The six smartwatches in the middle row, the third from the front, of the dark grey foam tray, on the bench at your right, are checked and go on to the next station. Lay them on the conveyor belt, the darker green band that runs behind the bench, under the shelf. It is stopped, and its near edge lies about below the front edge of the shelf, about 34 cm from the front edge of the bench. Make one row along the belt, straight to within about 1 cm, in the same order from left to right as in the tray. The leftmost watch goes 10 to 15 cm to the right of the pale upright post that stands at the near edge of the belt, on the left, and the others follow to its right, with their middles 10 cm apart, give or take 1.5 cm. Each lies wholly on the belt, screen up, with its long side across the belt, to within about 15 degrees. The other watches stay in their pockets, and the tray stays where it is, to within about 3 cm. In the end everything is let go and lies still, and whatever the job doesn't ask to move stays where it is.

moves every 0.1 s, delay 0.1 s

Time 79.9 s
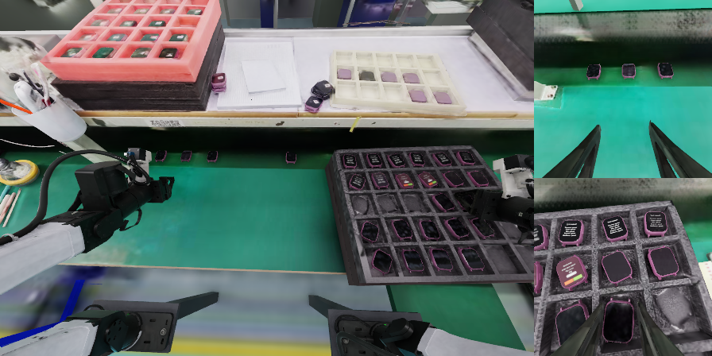C562 R630615294508576564599500488041 L415624315502566575600500498060

R502509496
R502508497
R502508496
R502508496
R502508496
R501507497
R500505497
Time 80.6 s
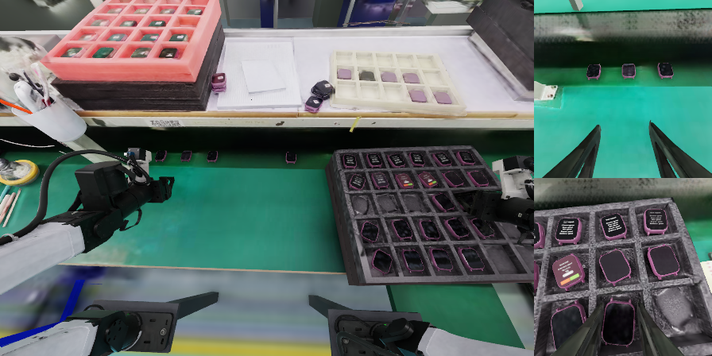C562 R631616294507576564599501488041 L415624315502566575600500498060

R500504497
R500504498
R500504498
R499504498
R500504498
R500504498
R499504498
R498503498
R498502499
R498501499
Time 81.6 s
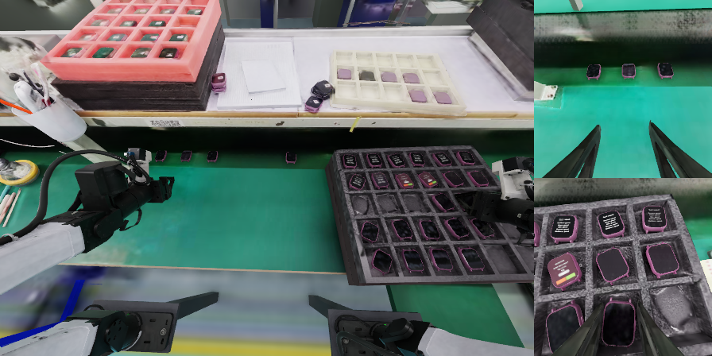C562 R631617294508577563599500487041 L415624315502566575600500498060

R498501499
R498501499
R498501499
R498501499
R498501499
R498501499
R498501499
R498501499499500501495
R498501499499500501495
R499501499500500501492
R499500500500500501495
R499500500500500501495
R500496502501500500506
